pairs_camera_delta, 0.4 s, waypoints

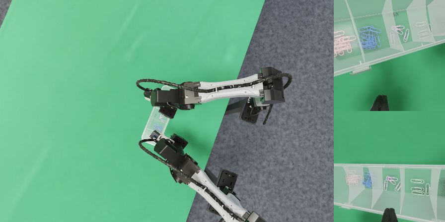R -14 -6 848, -34 23 91, 39 -85 36, 2. L 22 121 862, -13 -35 93, 58 -79 -21, 2. Camera 961, 0 -8 -100

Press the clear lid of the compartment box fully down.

R: position x=+10 y=+11 z=+28 rotation rx=+9.8 ry=+19.0 rz=-4.7 grip=-1 | L: position x=+0 y=+11 z=+4 rotation rx=+16.5 ry=+5.5 rz=-15.7 grip=-1
